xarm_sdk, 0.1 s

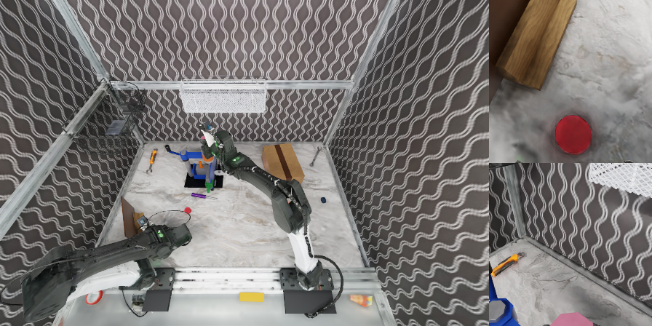R 493 111 280, 74 64 -22, 65 -76 0, 22. L 154 301 62, 49 51 -71, 72 -69 0, 55. Camera -105 -61 883, 62 0 -79, 0 -100 1
right.set_servo_cartesian([493.5, 110.9, 280.2, 180.0, -77.2, 40.8])
right.set_gripper_position(204)
left.set_servo_cartesian([154.1, 300.8, 62.1, 179.9, -44.9, 46.1])
left.set_gripper_position(498)

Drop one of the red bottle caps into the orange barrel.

right.set_servo_cartesian([490.5, 106.0, 338.0, 179.4, -79.2, 40.9])
right.set_gripper_position(103)
left.set_gripper_position(507)
